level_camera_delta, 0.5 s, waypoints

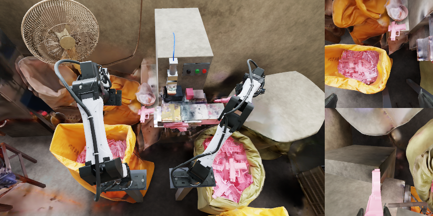R 468 846 643, 9 93 35, 6 34 -94, 19. L -231 613 445, -3 87 49, 100 3 2, 92. Camera 888, 1 84 55, 100 -1 0

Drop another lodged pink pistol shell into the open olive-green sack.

R566517503523485505481 L500500500
